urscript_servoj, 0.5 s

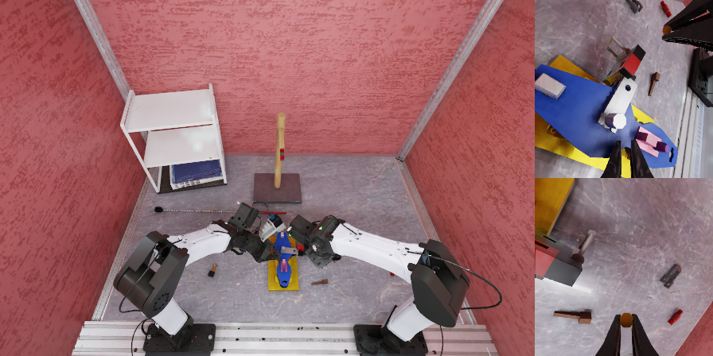R joints 50 94 64 -62 24 15, 230 -140 93, 29 -29 -91, 51 -76 40, 10. L joints -33 93 48 -16 42 6, 227 22 82, -7 -75 -65, -74 -40 54, 8. Camera -116 57 901, 63 0 -77, 1 -100 1
servoj([0.8666, 1.6381, 1.1215, -1.0796, 0.4138, 0.2547]) # right
rq_move(227) # right
servoj([-0.5808, 1.6255, 0.8303, -0.2777, 0.7343, 0.1023]) # left
rq_move(231) # left

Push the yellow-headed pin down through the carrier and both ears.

servoj([1.0545, 1.5187, 1.0268, -0.8380, 0.6851, 0.5785]) # right
rq_move(253) # right
servoj([-0.5788, 1.6418, 0.8240, -0.2768, 0.7191, 0.1032]) # left
